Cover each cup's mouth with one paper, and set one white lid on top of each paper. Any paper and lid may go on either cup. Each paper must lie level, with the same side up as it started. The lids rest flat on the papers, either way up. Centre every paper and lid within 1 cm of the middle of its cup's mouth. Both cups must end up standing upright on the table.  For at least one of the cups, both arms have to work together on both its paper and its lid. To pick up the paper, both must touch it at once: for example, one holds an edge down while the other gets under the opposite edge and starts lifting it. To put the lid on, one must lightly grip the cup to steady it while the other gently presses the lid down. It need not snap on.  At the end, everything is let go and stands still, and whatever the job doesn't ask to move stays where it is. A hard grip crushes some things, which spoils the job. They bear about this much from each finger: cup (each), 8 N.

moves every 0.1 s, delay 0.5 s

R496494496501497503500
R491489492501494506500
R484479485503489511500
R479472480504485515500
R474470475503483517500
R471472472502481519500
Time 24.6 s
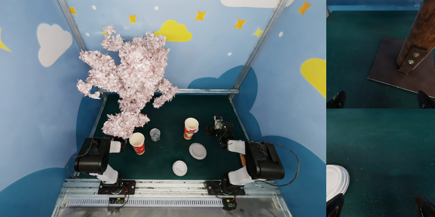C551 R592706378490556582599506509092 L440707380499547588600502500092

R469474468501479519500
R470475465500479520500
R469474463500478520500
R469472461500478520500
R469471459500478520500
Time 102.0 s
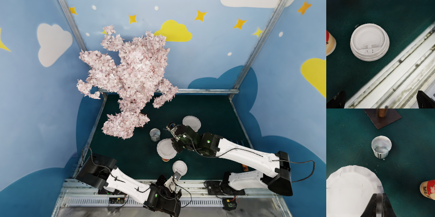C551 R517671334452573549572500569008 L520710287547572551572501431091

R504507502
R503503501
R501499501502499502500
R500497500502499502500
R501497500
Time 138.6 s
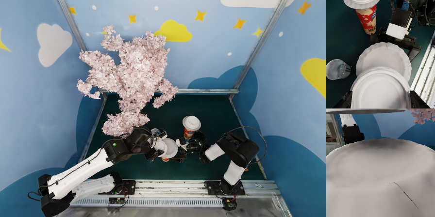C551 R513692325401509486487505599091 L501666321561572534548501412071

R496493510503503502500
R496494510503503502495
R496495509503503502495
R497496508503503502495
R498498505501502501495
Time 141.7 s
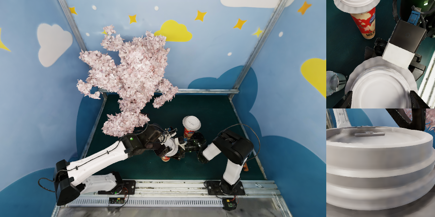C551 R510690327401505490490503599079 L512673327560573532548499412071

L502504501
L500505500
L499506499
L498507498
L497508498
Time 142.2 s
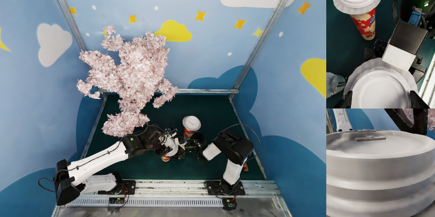C551 R510690327401505490490503599079 L513674328561572533548499412071

L496509498
L496509498
L497509498
L497508498499501503500
L497506498499501503500
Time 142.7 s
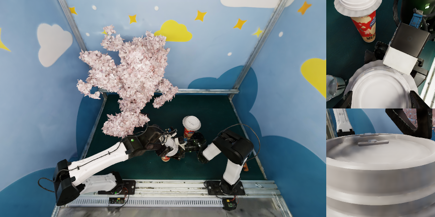C551 R510690327401505490490503599079 L514674328562571534548500412071

L497505499498501503500
L497504499498501503500
L498502499498501503500
L498501499499501503500
L498501499499501503521
L498501499499501503521
L498500499499501503513
L499498500
L500497500
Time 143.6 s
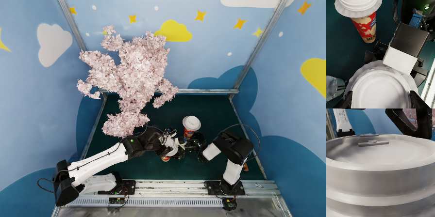C551 R510690327401505490490503599079 L514674328563570534548500412071

L500497500
L501497500
L501497501
L501497501
L501497501
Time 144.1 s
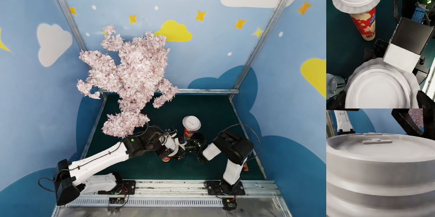C551 R510690327401505489489503599079 L513675328561572533548500412091

L501497501
L501497501
L501498501
hold
hold
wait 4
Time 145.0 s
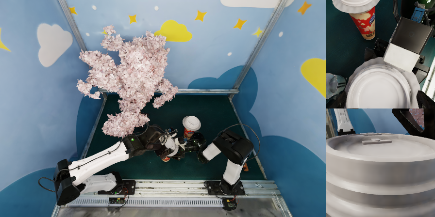C551 R510690327401505489489503599079 L513675328561572533547500412091

hold
L501490500
L500480500
L498468499
L495464496
L494477485498504504500
L494491475497509507500
L494505462497513510500
L495507452497516510500
L495504449498517508500
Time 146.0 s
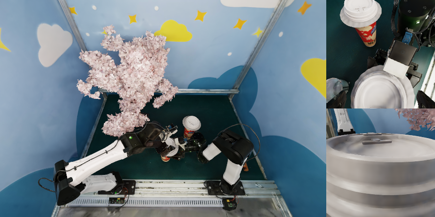C551 R510690327401505489489503599079 L514665329564569535547501412091

R500498501 L493502449499516506500
R500495500 L492502450499516505500
R500492500 L491503451499515506500
R498489501 L489506453499514506500
R496486501500501500500 L488507454498514507500
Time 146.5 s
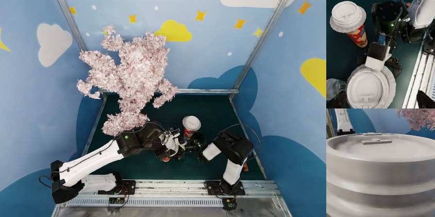C551 R510690327401505489489503599079 L515659319565572526535502406091

R494484502 L487506455498513506500
R488485503501504501500 L485507456498512506500
R482486504502505501500 L484506456499512506500
R479487505501506501500 L484506458499512505500
R470488508501510501500 L484507463499510505500
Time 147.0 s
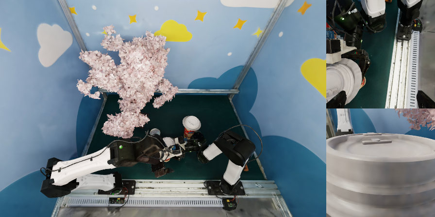C551 R510690327401506489489504599079 L514658298567574509511503401091

R461488512501513502500 L484507467499509505500
R465490512501513502500 L486507477499505505500
R464495516500515501500 L489507489500501505500
R463499519499517500500 L492506499500498504500
R464499518500515500500 L493505503501497503500
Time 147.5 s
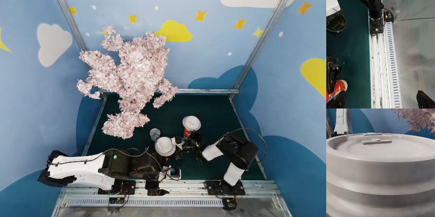C551 R505687326401507492492504600079 L511659278565576493488501401091

R462499519500515501500 L494504503501498503500
R462500522500517501500 L494504502501498503500
R468500519499515501500 L494504502501498503500
R470500517499514501500 L495503502
R474499517499513501500 L497502501
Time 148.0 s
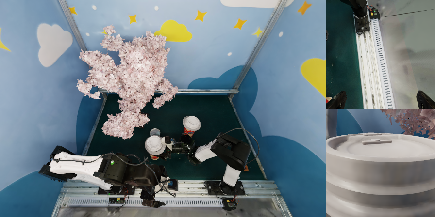C551 R492686327400507503503502600079 L509659270562577486479500402091

R476499516500511502500
R479499513500509502500
R483499511500507502500
R484498510500506502500
R487496507500504502500
